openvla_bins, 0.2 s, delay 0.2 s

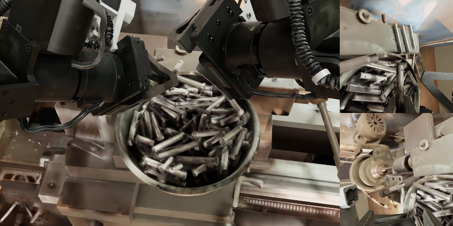R 27 -80 516, -55 -12 83, 62 61 50, 55. L -5 -42 534, 74 -1 67, 64 -29 -71, 10. Camera 683, -2 -56 -83

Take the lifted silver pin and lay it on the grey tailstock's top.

128 128 128 128 128 128 151 128 128 128 128 128 128 0
